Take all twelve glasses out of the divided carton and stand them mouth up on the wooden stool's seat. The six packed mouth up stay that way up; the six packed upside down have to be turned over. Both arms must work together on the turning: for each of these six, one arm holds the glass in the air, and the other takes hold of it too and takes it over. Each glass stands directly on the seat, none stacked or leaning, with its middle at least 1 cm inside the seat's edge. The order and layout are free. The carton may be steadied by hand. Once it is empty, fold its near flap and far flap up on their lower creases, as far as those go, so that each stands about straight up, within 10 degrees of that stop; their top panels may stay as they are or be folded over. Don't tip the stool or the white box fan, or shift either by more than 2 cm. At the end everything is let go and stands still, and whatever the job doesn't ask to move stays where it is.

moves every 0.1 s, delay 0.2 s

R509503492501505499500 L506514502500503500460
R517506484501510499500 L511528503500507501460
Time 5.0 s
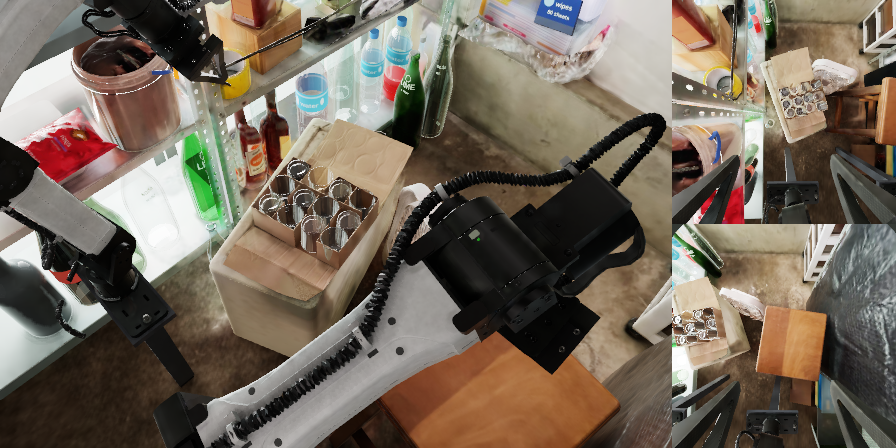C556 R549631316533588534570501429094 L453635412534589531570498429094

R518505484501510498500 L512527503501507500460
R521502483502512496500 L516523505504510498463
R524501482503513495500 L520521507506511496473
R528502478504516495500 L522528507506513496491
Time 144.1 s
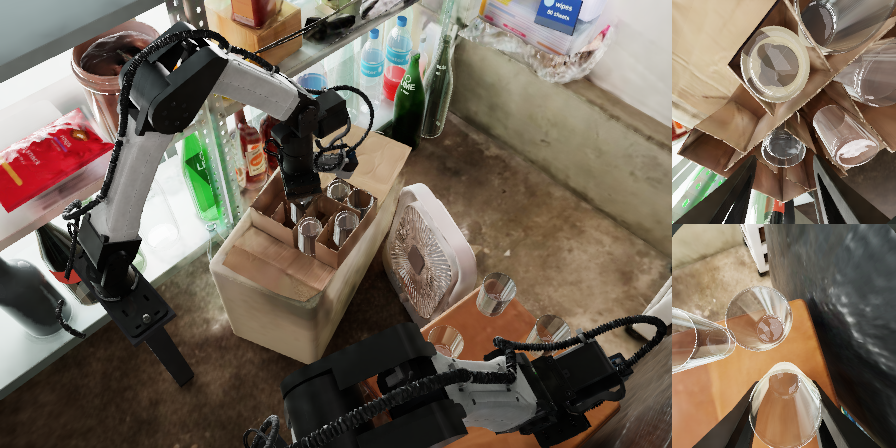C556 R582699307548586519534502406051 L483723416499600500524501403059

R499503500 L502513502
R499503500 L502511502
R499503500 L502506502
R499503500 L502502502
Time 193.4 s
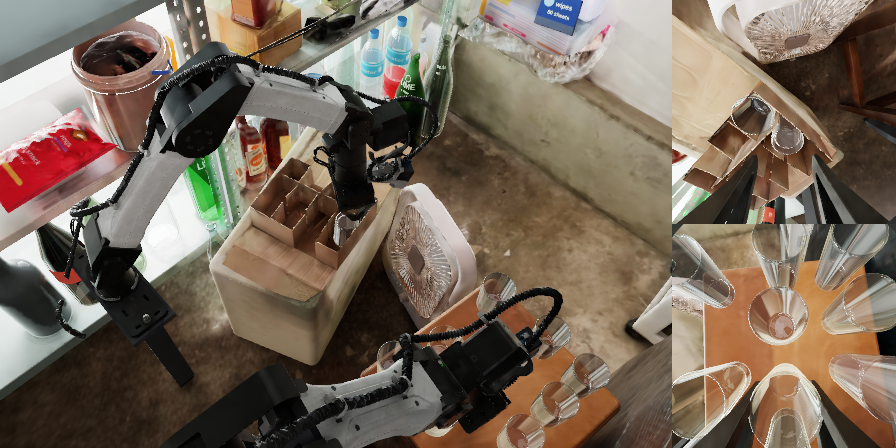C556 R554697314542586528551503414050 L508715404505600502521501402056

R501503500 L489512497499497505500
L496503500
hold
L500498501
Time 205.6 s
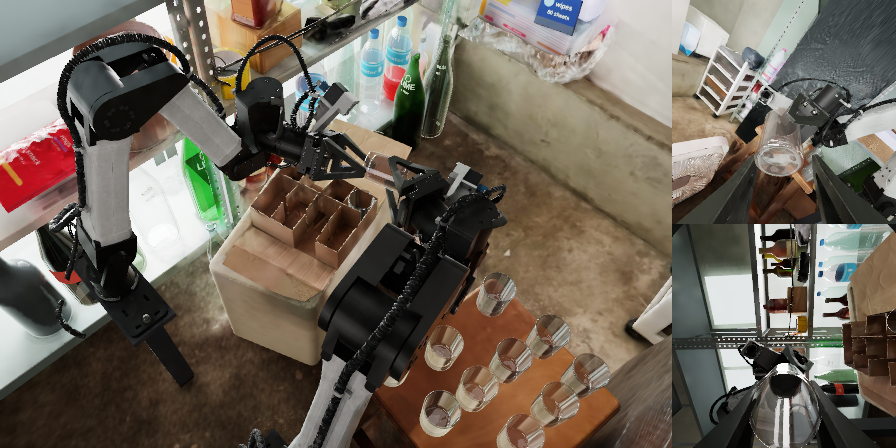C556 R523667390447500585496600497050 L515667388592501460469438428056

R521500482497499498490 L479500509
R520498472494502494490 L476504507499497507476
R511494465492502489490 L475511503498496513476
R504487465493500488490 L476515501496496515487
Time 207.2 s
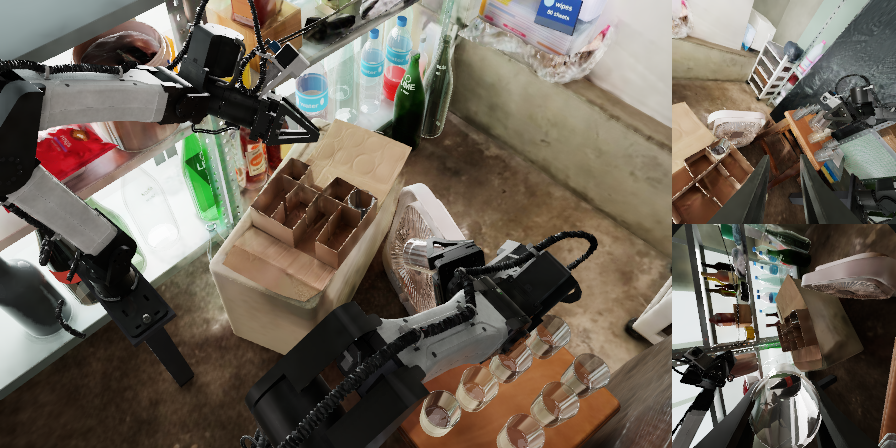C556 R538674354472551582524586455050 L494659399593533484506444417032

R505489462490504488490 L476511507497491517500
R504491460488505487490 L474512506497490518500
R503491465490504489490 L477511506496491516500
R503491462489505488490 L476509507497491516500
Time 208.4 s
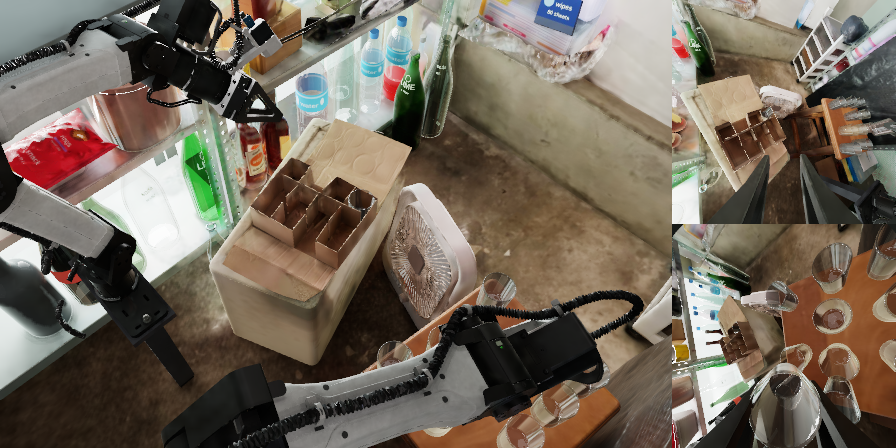C556 R548673321510581558540550423050 L478656408576565510545460420032

R501499461488506489490 L474508507497490516500
R502499459487506488490 L472509506497489518500
R501500464489505490490 L475507505497491515500
R504500463488506488490 L474507507498490516500
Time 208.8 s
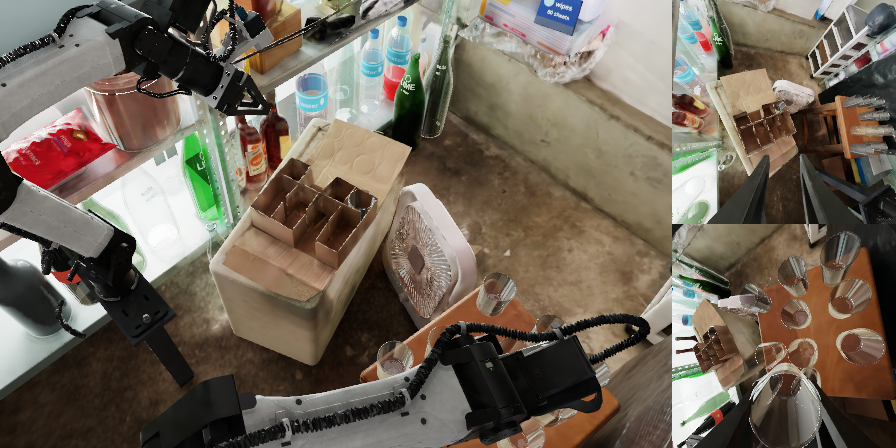C556 R550674310522586547539536415050 L472654410566573517555468423032

R505502461487506487490 L472509507497489517500
R504501466489505488490 L475509506497490516500
R509504467489505486490 L475509507497490516500
R513510468489505485490 L474511507496489516500
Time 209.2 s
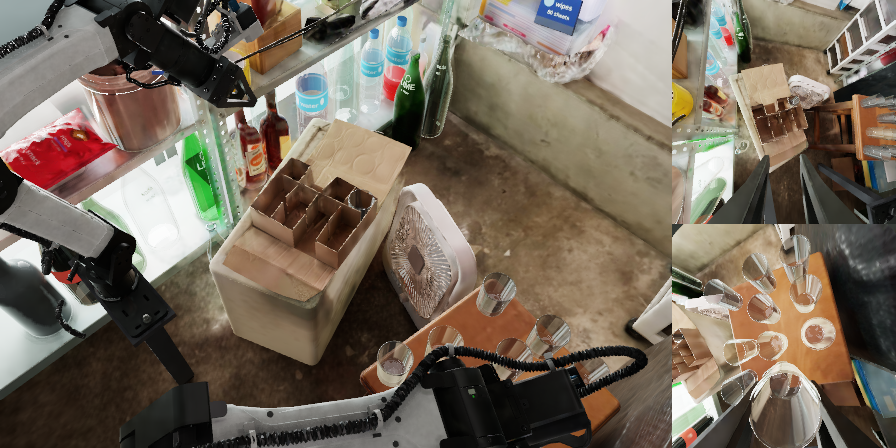C556 R550676298531589533536521409050 L466652413556579525564477427032

R513514468490505485490 L474511507496489516500
R513519477493504486490 L475512508495489516500
R514518488496502487490 L477513507495490515500
R514517495498500488490 L479514506494490514500
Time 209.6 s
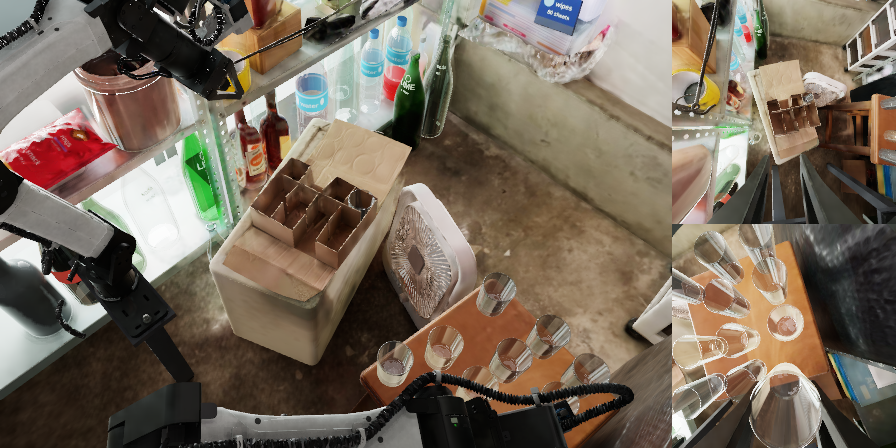C556 R550684288538590521533508406050 L461650415546583532571487431032

R514512497500501489490 L481513505494491512500
R515505498500501490490 L485513504494492510500
R514504498501501491490 L486513503494492509500
R513503499501501492490 L487513503494493508500
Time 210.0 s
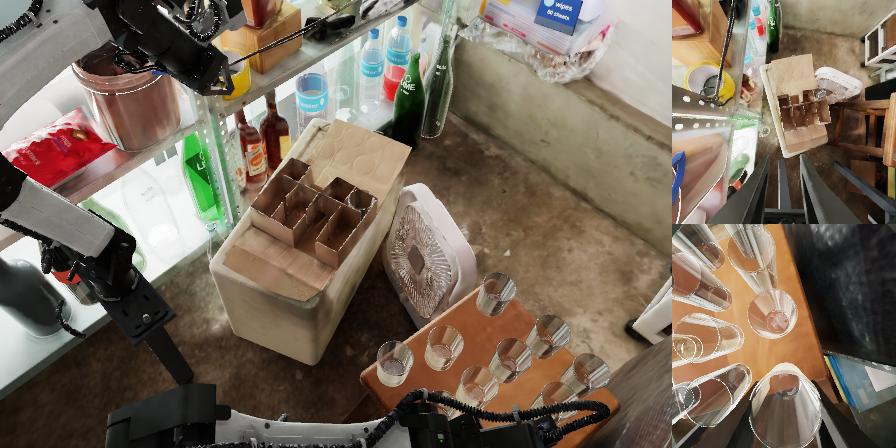C556 R550693286542589518533504406050 L457649417537586535575494434032

R510504499501501494490 L488513503494493508500
R509503499501501494490 L490513503494493507500
R509503499501501494490 L490513503494493507500
R508503499501501494490 L490513502494493506500
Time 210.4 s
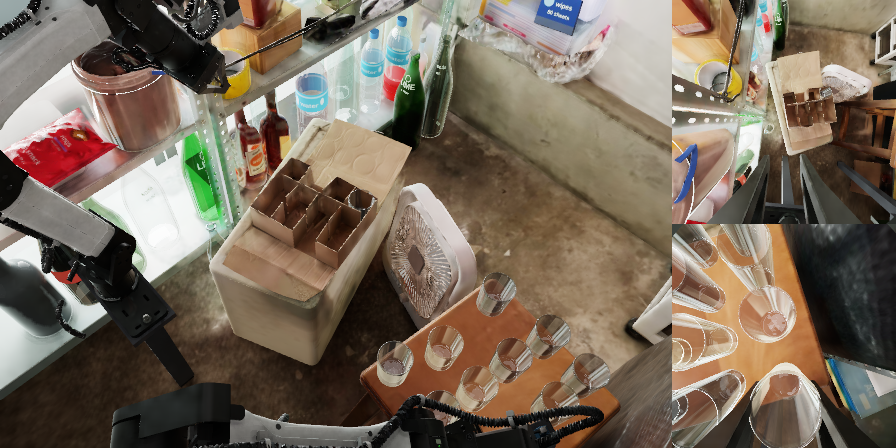C556 R551696286544588518533502406050 L454649417532587536577498436032

R508503499501501495490 L491512502494493506500
R509500499501502495490 L492512502494494506500
R509497499501502495490 L493512502494494505500
R508496499502502495490 L494513502494495505500
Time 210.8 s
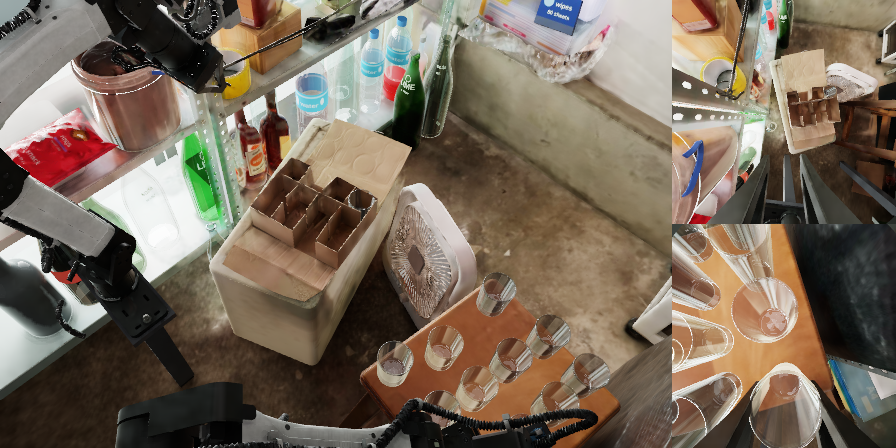C556 R552699286544588518534502406050 L453649418530588537578500437032

R506496500502501496490 L494513501493495504500
R505496500502501496490 L494513501493495504500
R505496500502501496490 L495511500495496504500
R505496500502501497490 L496507499497497502500
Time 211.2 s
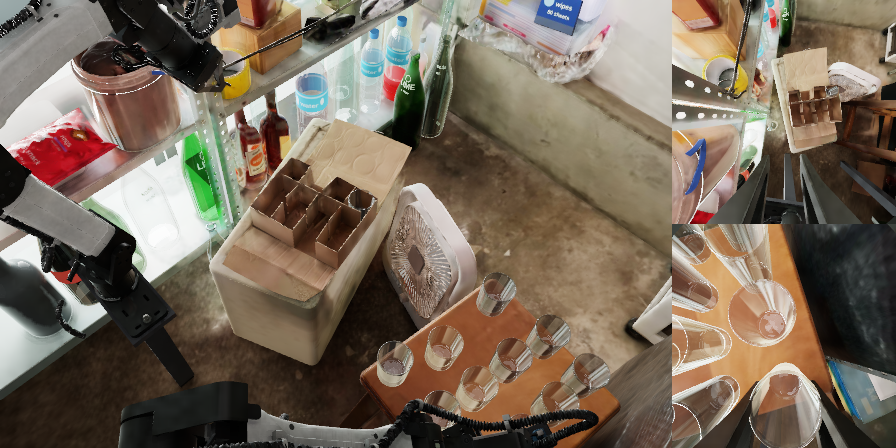C556 R552699285545588517533502406050 L453650418527589536579501439032

R504496501501501497490 L498503499
R503496502 L499502499
R501497502
R500498502
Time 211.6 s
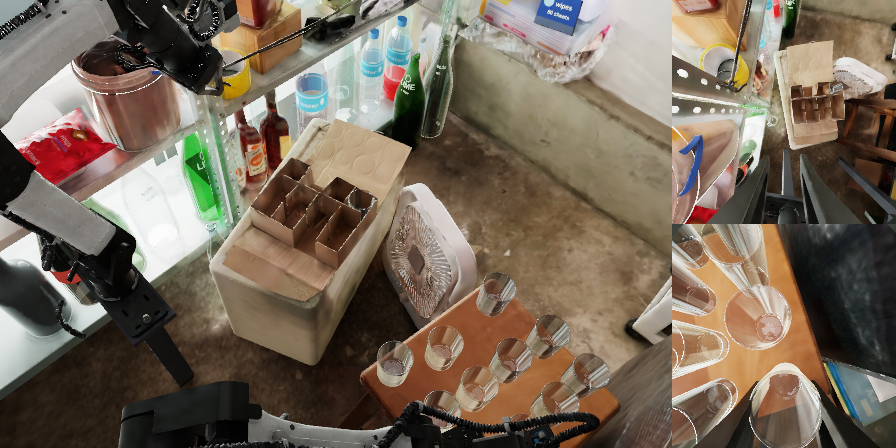C556 R553699285547587517533501405050 L452652418524591534581501441032

R500498501
hold
hold
hold
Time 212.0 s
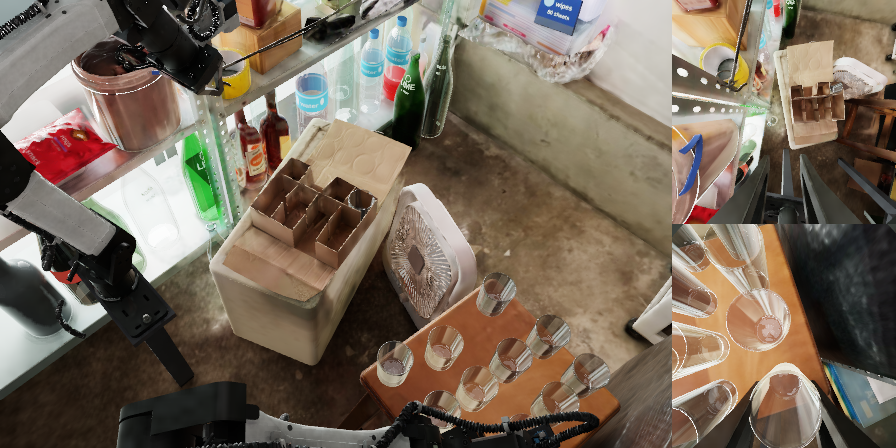C556 R554698285548586517532501405050 L452652418524591534581500441032

R500502501
R500504500
R500506500
R500507500
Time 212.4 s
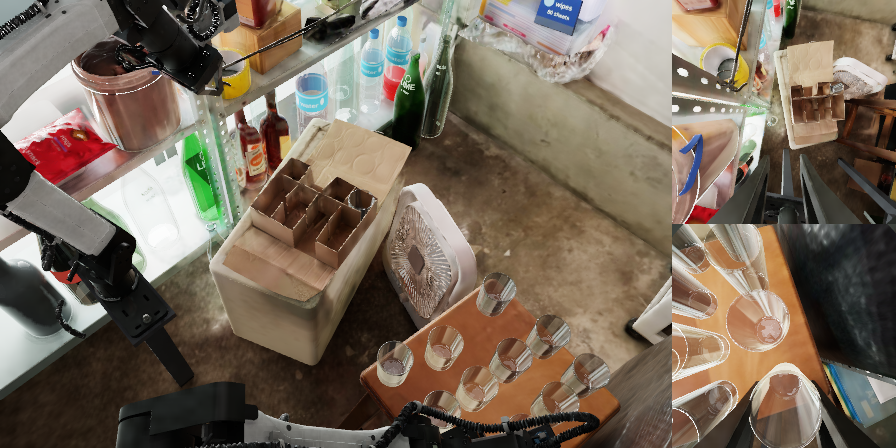C556 R554698285548586517532501405050 L451652418524591534581500441032

R500505501500500501520
R500504501500500501520
R500504500500499501518
R499505500
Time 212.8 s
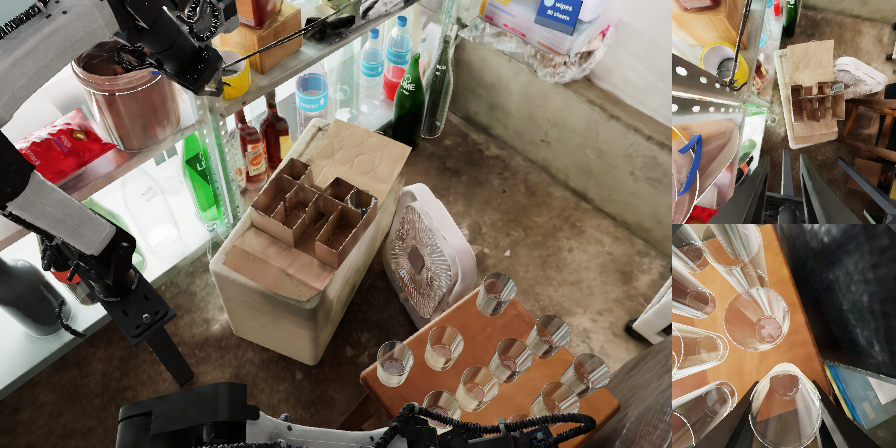C556 R554699285549585517532501405059 L451652418524591534581500441032

R498505500
R497506501500499503500
R498496501500499503500
R499485501
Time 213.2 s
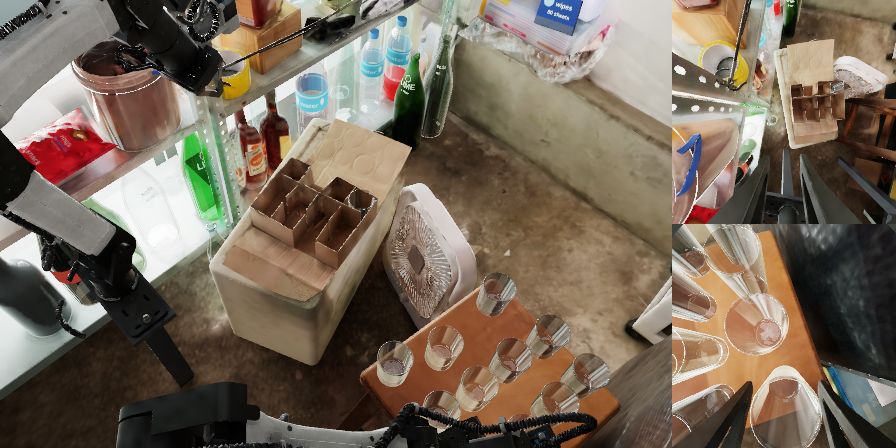C556 R554699285550585517531501405068 L451652418524591534581500441032

R500471501
R502459501
R500454501
R495457500
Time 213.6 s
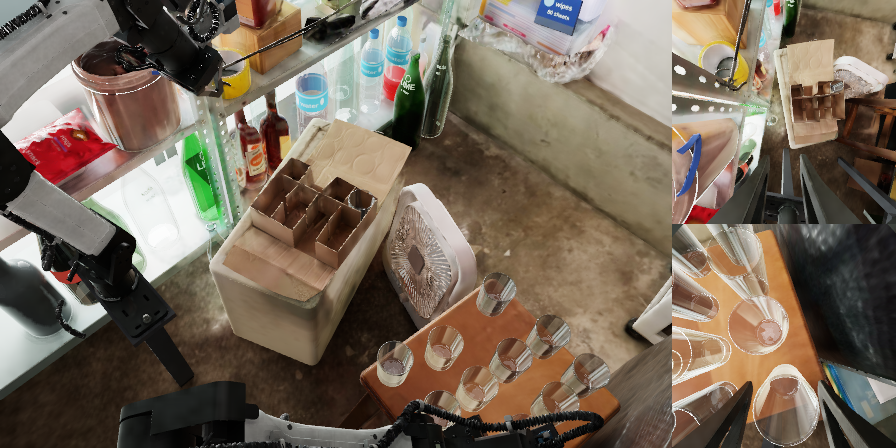C556 R555695285549585518531501405068 L451652418524591534581500441032

R490455500500499504500
R487450499499499505500
R482463514499495505460
R476480528499491505460
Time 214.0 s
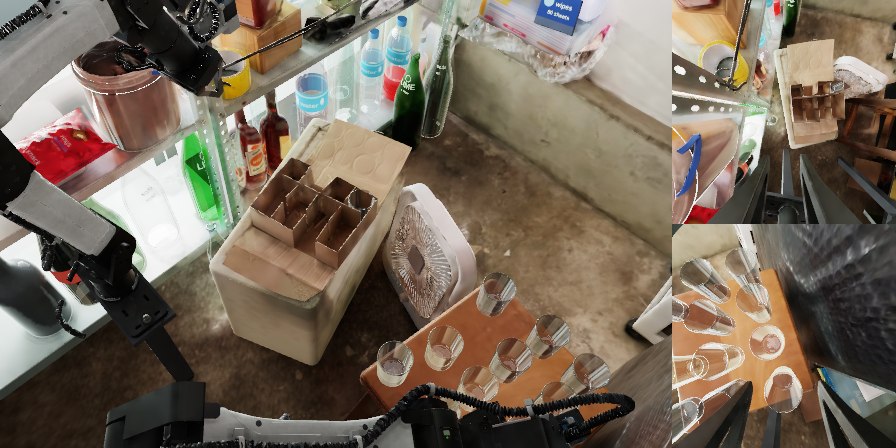C556 R558681285551584518532501405068 L451652418524591534581500441032

R472498533498489507469
R474502531497490506489
R479501529496492504495
R481501532496491502500
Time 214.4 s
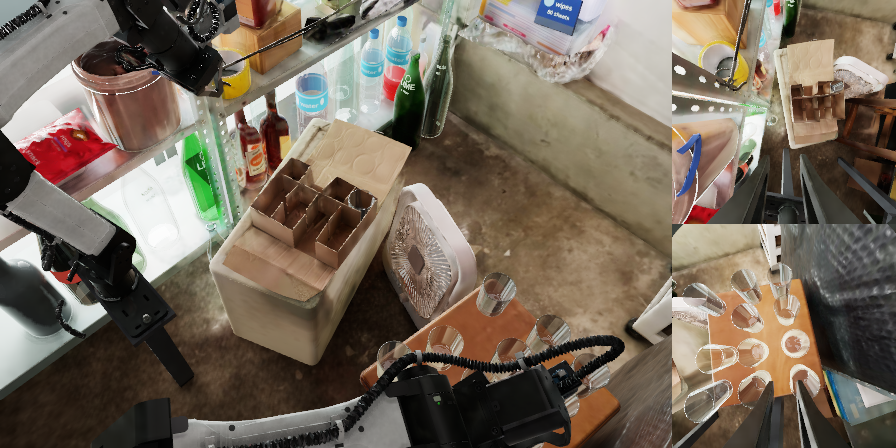C556 R553674296547585526544503410022 L451652418524591534581500441032

R486500522496495502500
R488501522496496502500
R489502525496495501500
R488500533496492501500
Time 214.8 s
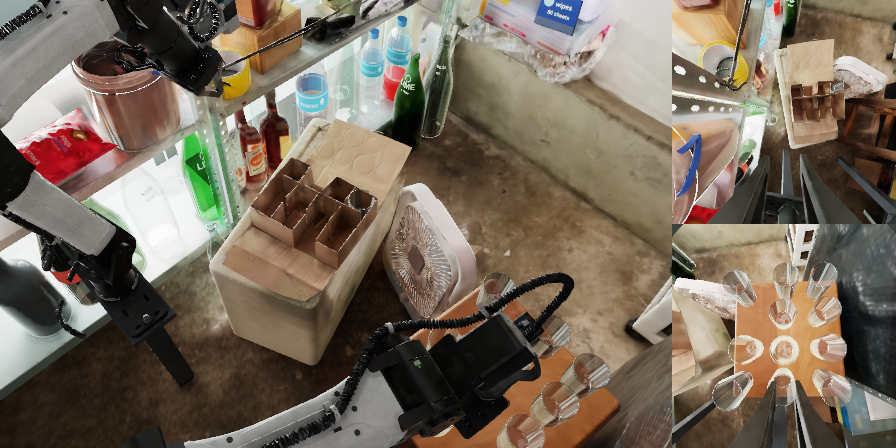C556 R547675308541586531557503418019 L451652418524591534581500441032

R493497526497495499500
R498493527498495498500
R498491531499494496500
R496491539500491496500
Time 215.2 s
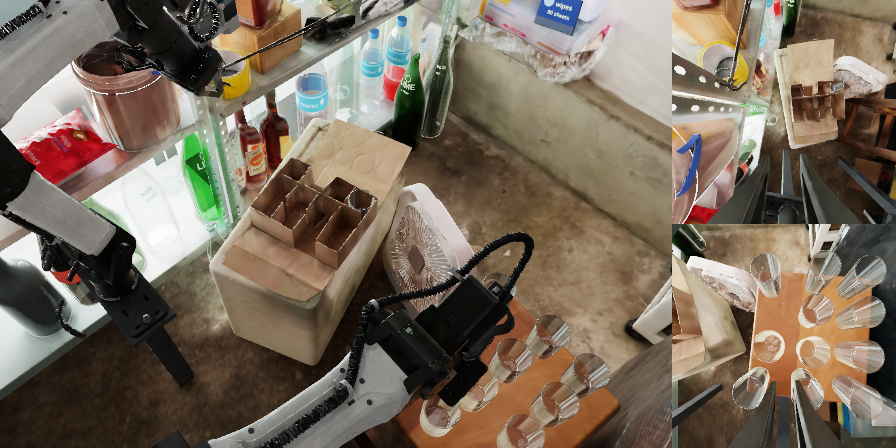C556 R541678318533589532567502425019 L451652418524591534581500441032

R499491532500494496500
R500492532500494496500
R499492536500493496500
R496492543500491497500
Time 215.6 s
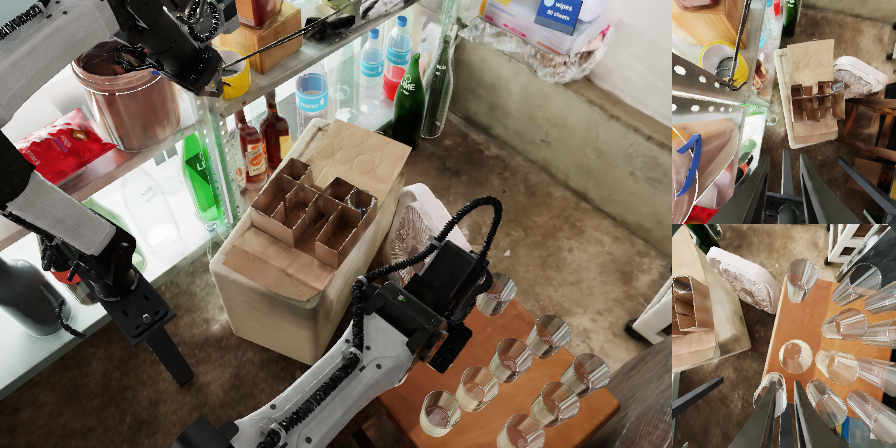C556 R536679329528590535575502434019 L451652418524591534581500441032

R499492534501493497500
R499491534501493496500
R497492537501492497500
R493494545500489497500
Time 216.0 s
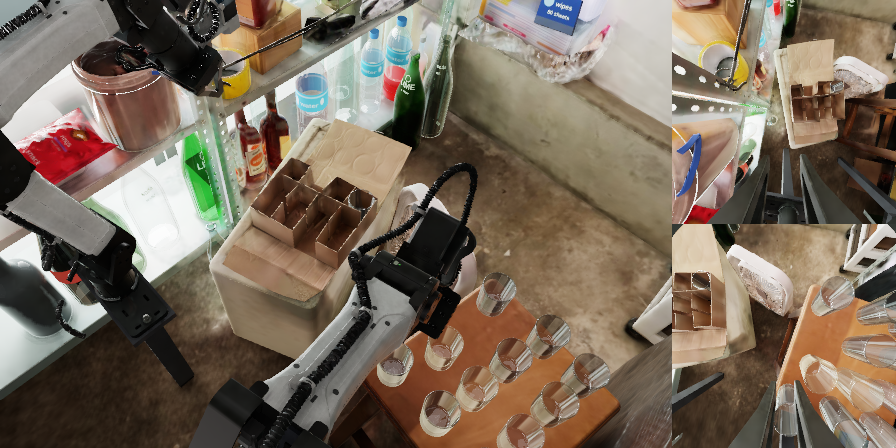C556 R533680340524590537582502443019 L451652418524591534581500441032

R496494537501491497500
R496494536501491497500
R494494538500489497500
R491494546500486497500
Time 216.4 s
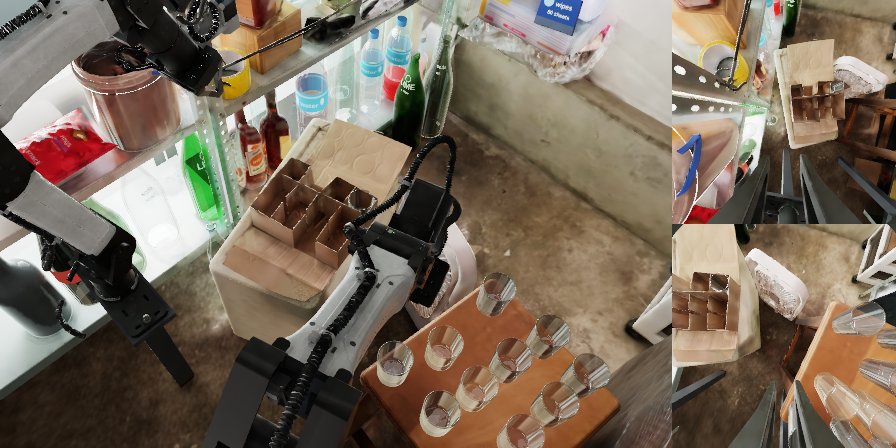C556 R530681351520590538588501452019 L451652418524591534581500441032

R493495538500488497500
R492496537500488498500
R491496538500487499500
R487497545500484499500
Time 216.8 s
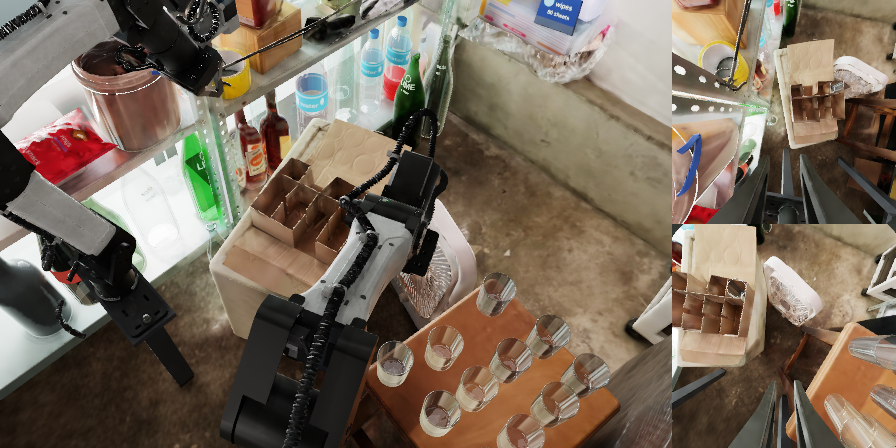C556 R527682363516590540592501462019 L451652418524591534581500441032

R488498536499486499500
R487500535499486499500
R487501536498486500500
R485502541497484500500
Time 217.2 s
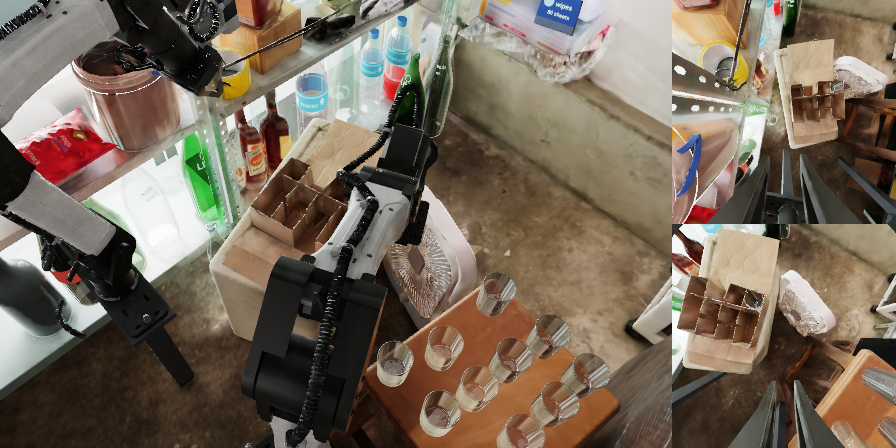C556 R523682376511590542596501473019 L451652418524591534581500441032

R486503531496486500500
R484506527495486500500
R483509527494485501500
R482511534494484501500
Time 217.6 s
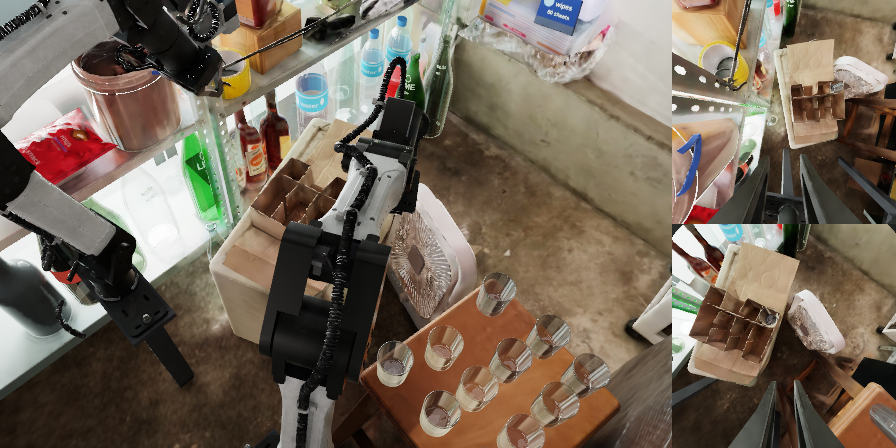C556 R520682389506589545599501485019 L451652418524591534581500441032

R484511525494486501500
R483516522494486501500
R483519522494485501500
R482522530494484501500
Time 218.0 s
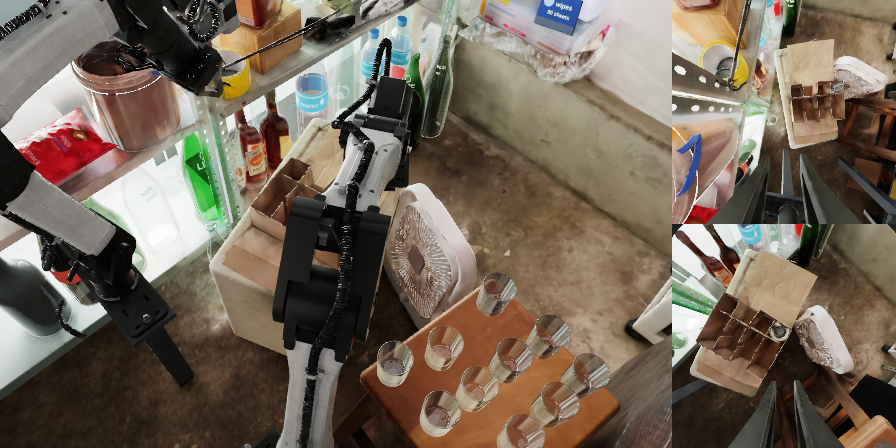C556 R516684401500590545600501498019 L451652418524591534581500441032

R484521522494486501500
R485528516493488501500
R486534511493489501500
R487540516494489501500
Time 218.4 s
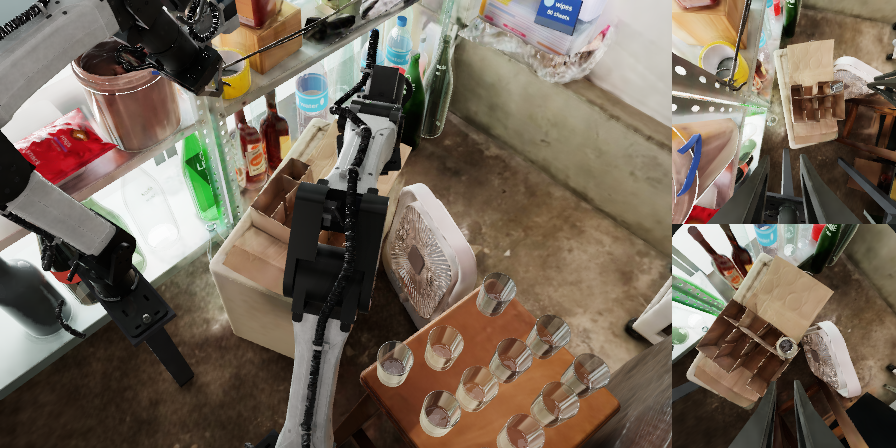C556 R513689411495590544600502509019 L451652418524591534581500441032

R488535510494490500500
R490538504495492500500
R492537500497494500500
R495537500498496500500
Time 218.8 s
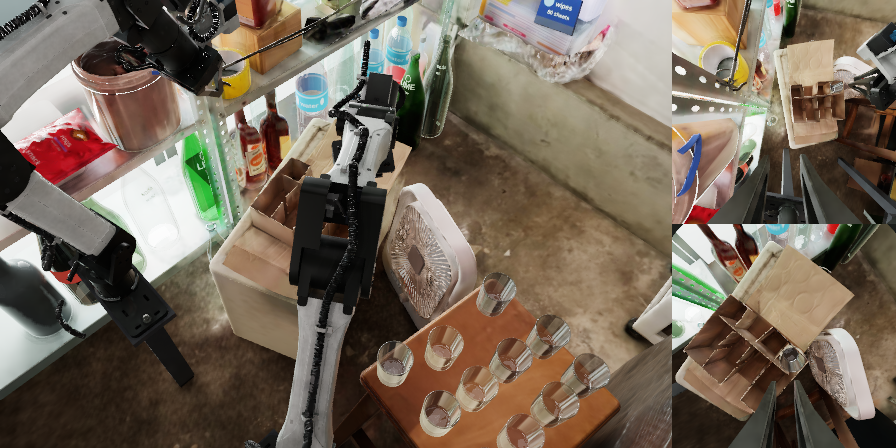C556 R510699416491591540599503517019 L451652418524591534581500441032

R495542499498496500500
R495537499497497500500
R495532499498497500500
R496527500498497500500
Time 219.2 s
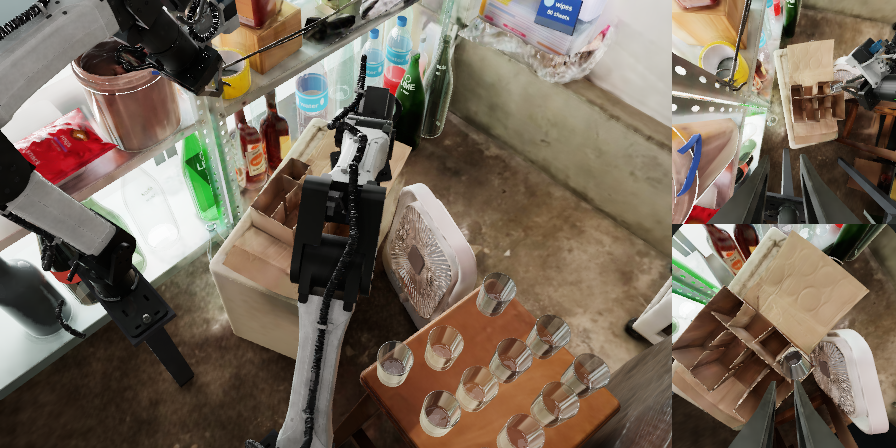C556 R509707417490591539598503518019 L451652418524591534581500441032

R496525499498497500500
R496526497497497500500
R495526496497497500500
R495526495497497501500
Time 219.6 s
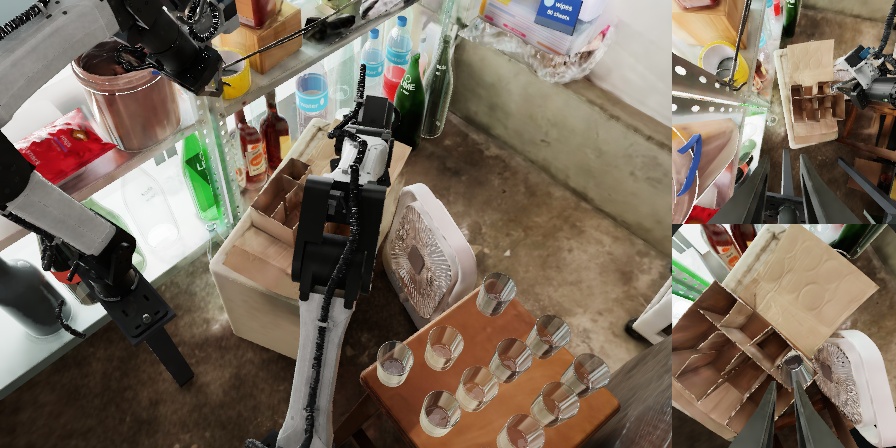C556 R509711417490591540598502519019 L451652418524591534581500441032

R495526495497497501500
R495526495497497500500
R496523495497497500500
R496519495496497500500
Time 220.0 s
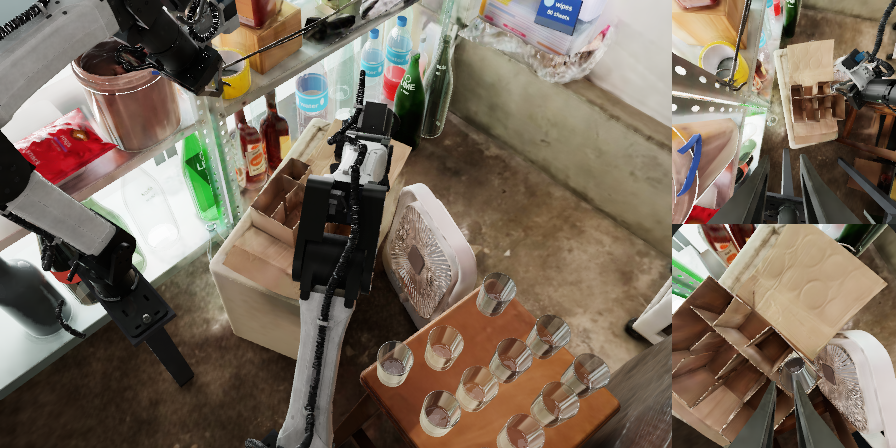C556 R509714417490591541598503519019 L451652418524591534581500441032

R496516496496497500500
R496515496496497500500
R496514496497497500500
R496512496497497500500
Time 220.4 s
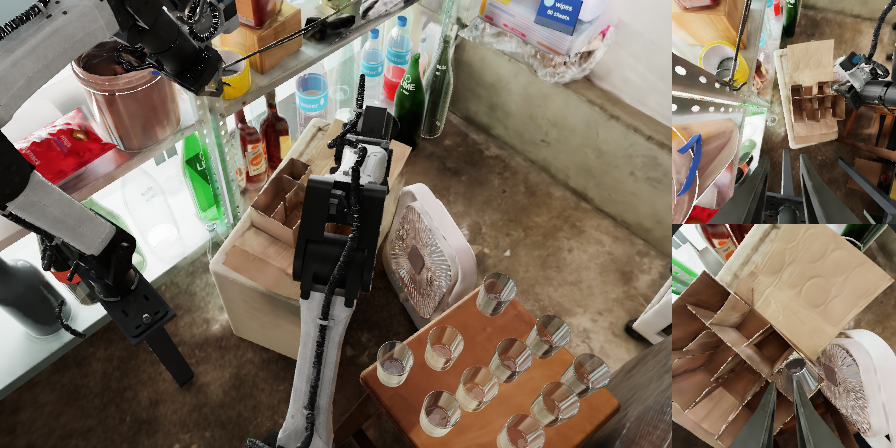C556 R509716417490591540598503519019 L451652418524591534581500441032

R496510497498498500500
R497506498
R498502499
hold
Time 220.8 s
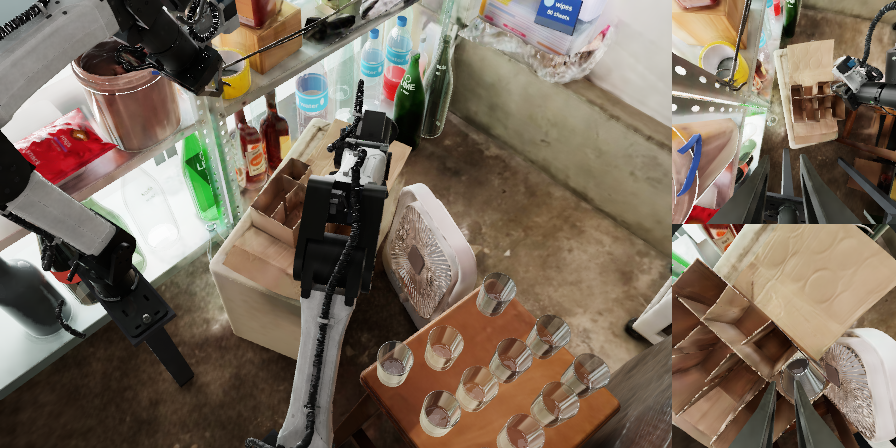C556 R509719416489592538598503521019 L451652418524591534581500441032

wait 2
R500501501499499500500
R500502502
R500503503499498500500
R499503502
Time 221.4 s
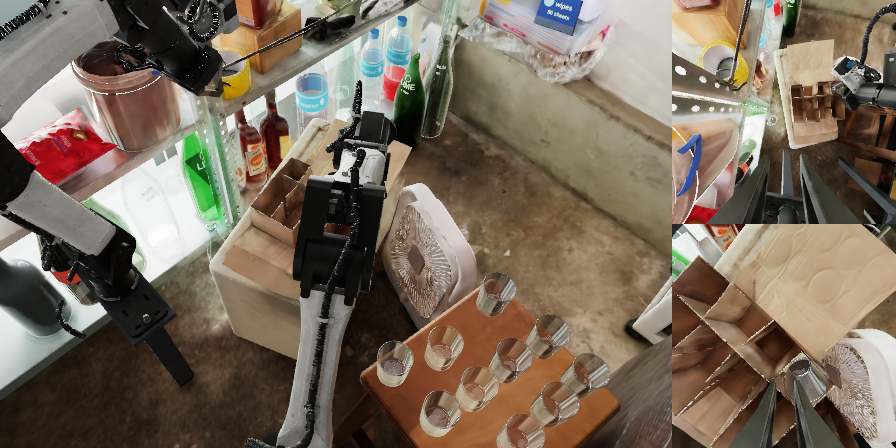C556 R508719417489592538598503522019 L451652418524591534581500441032

R499505501
R499507499
R499508498
R499508499
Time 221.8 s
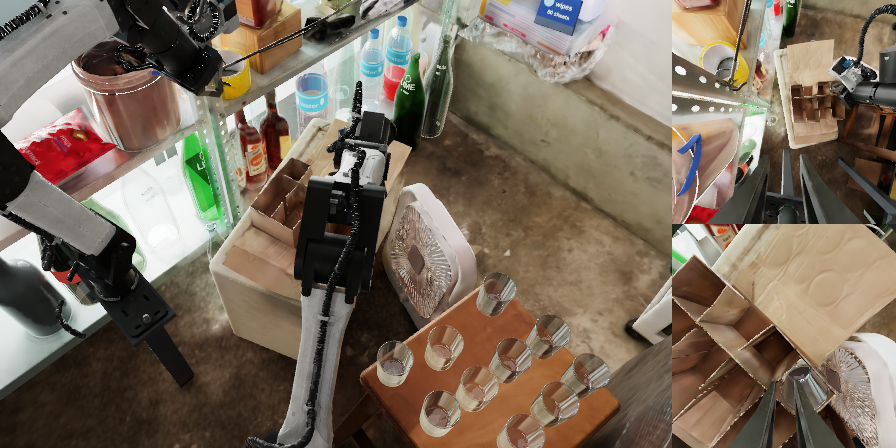C556 R508721418489592538597503523019 L451652418524591534581500441032

R499509500
R500510500
R500508501
R500504502
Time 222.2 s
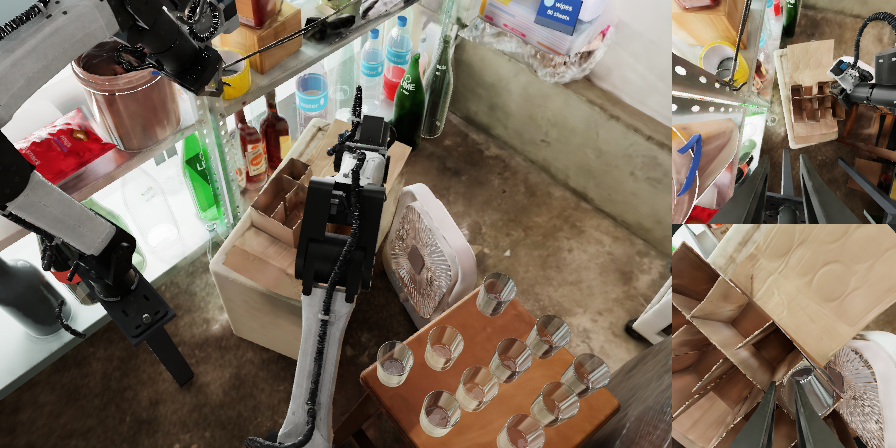C556 R508724417488592536597503523019 L451652418524591534581500441032

R500502502
R500502502
R500502501
R500502501
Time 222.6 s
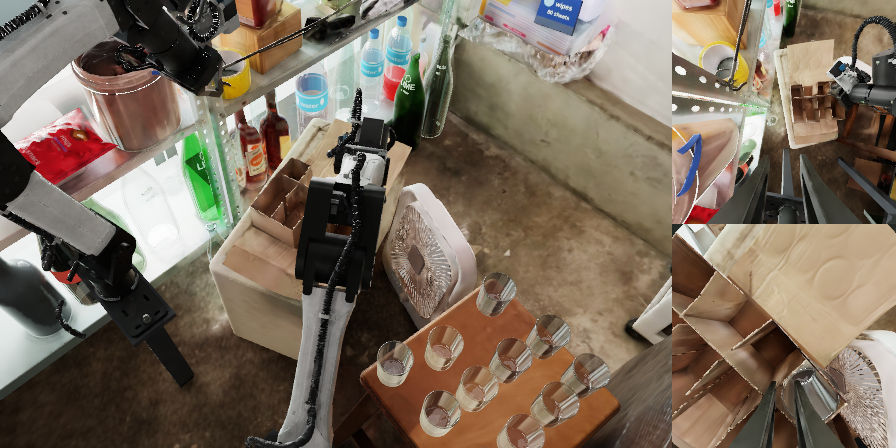C556 R508725417488592536597503523019 L451652418524591534581500441032

R499502500
R499503499
R499503498
R499502498
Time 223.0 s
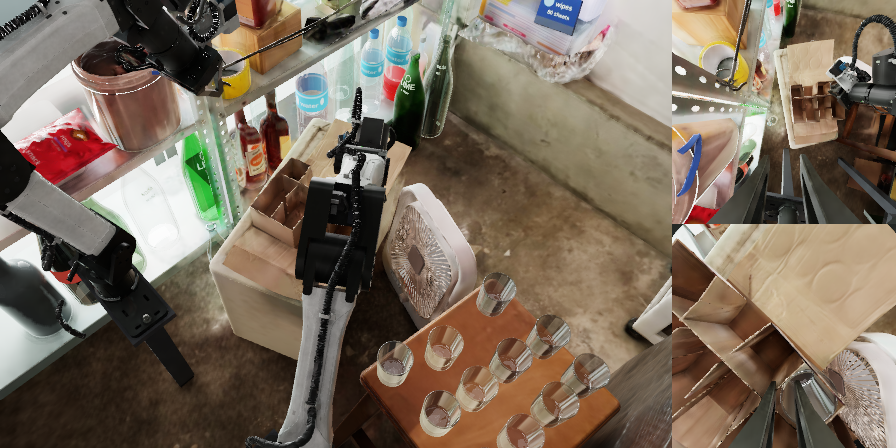C556 R508725418488592537597503523019 L451652418524591534581500441032

R500501498
hold
hold
R500501499500500501482
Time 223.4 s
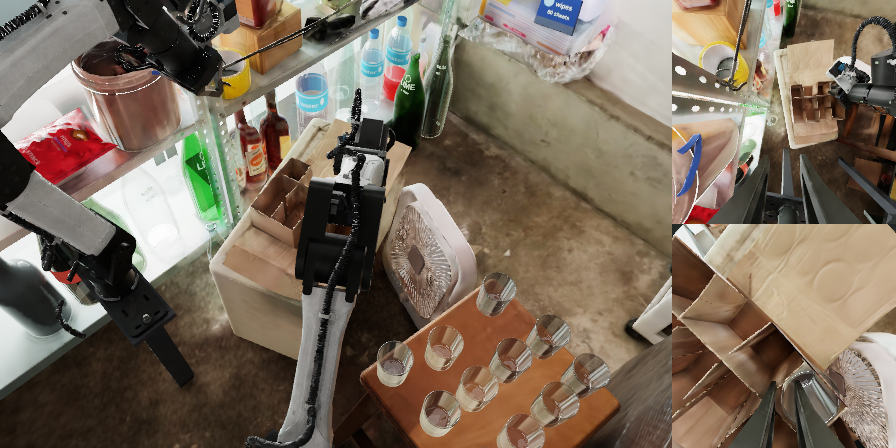C556 R508725418488592537597503523019 L451652418524591534581500441032

R500500499500500501482
R500500500500500500495
R500500499500500500495
R500500499500500500495
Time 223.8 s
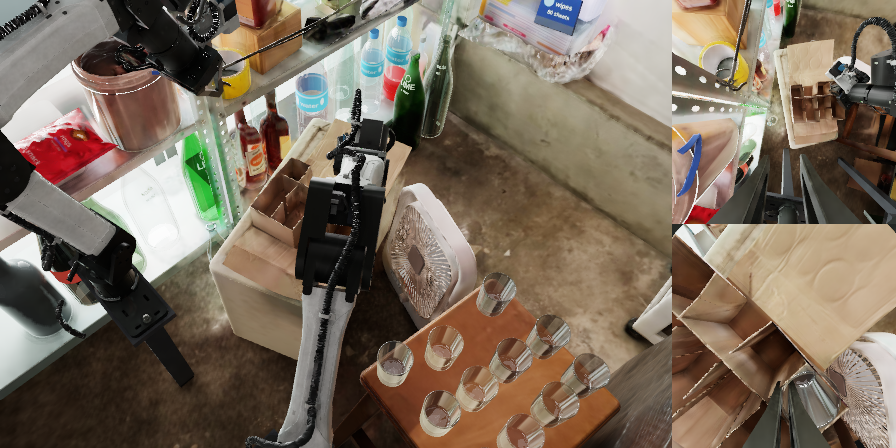C556 R508725417488592537597503523007 L451652418524591534581500441032

R501490501
R501480502
R501468502 L505513503499499501500
R501456503 L509526506498498502500
R502449504 L513539509496498503500
R502442506 L516544512496497503500
R502441506503500500495 L517544514496496503500
R503432505504500499495 L518544515497495502500
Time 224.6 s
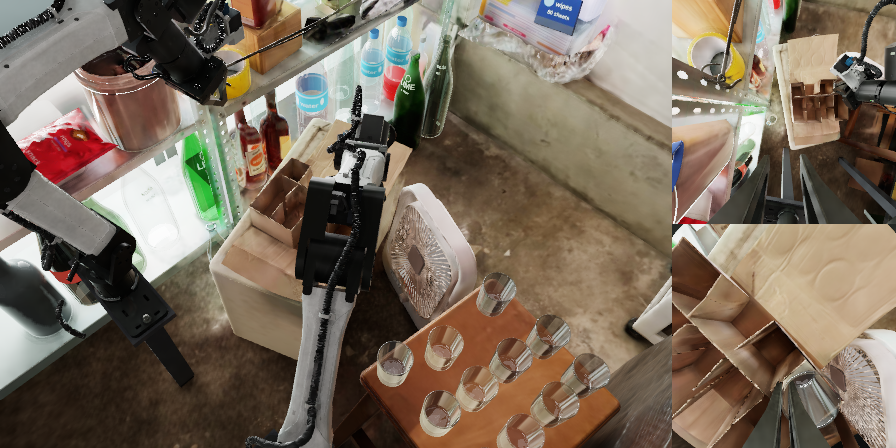C556 R508723416487593534597505523007 L452660419522592532581500441032

R503424505505500499495 L518543515498495502500
R504421504506501499495 L518542515498495502500
R504429505507501499495 L513530511498496502500
R509428497507504498495 L513529511498496502500
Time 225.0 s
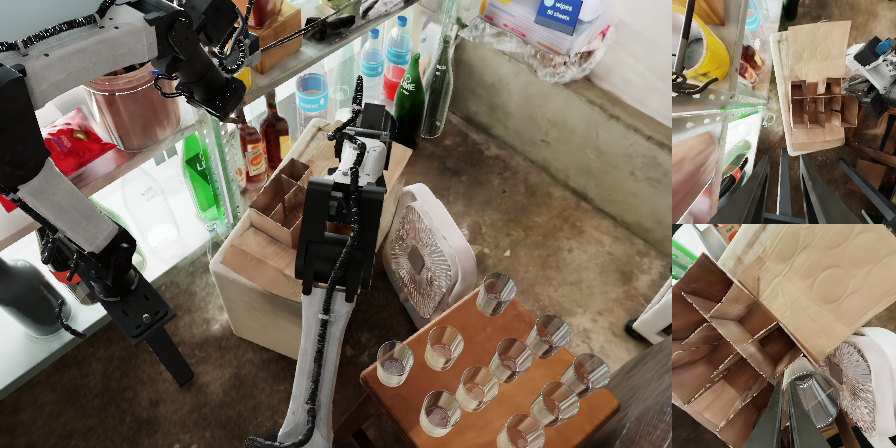C556 R507717416487594531597506523007 L457673422519594528582500443032

R514427489506507498495 L513532510498496502500
R518424482505510498495 L514543509497496503500
R517433484505510498495 L511537505496496503500
R524443478504513498495 L511536506497496503500
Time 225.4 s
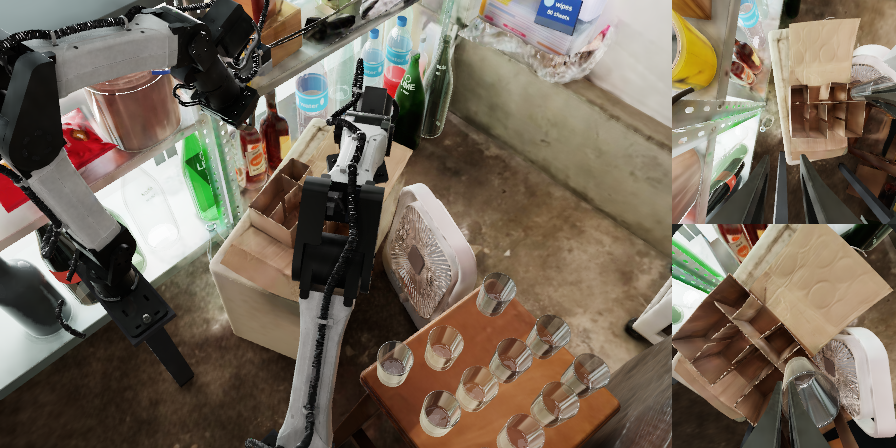C556 R507706415487593533597506523007 L460681425518595527583500445032

R529453470503517498495 L512535508498496503500
R532456463502520498495 L513543508497496503500
R530456475505517496495 L509538504497496504500
R532453480508518495495 L506538503497496503500
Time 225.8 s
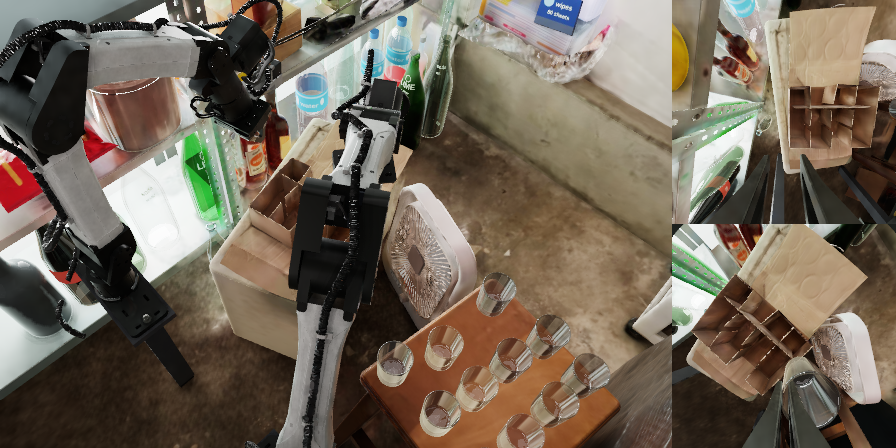C556 R511698406488594532599507515007 L463691427516596525584500446032

R533455478509519494495 L506538503498497502500
R535459471508521495495 L506544503498497503500
R532461480508518494495 L504539500498497503500
R534461482509519494495 L503533499498498503500
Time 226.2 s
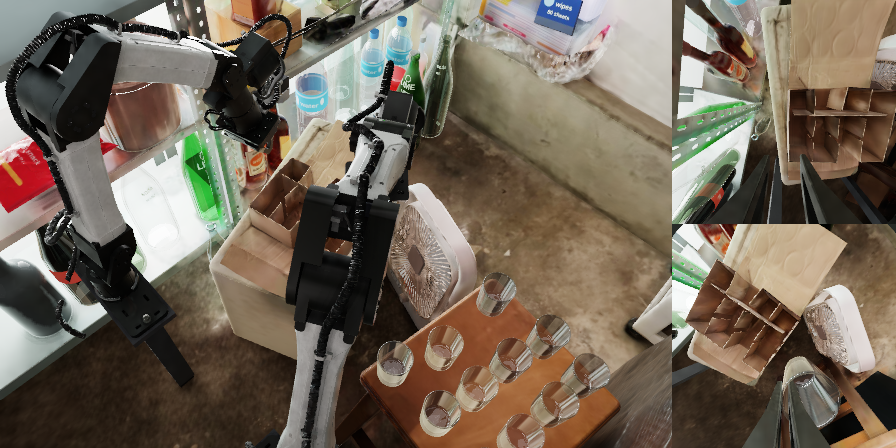C556 R516694396493595531600508501007 L465701429515596523585500447032

R534462479509520493495 L503528499
R536464470508521494495 L502530499
R533463478508518494495 L500528496499498502500
R535462480508519493495 L499522495498498503500
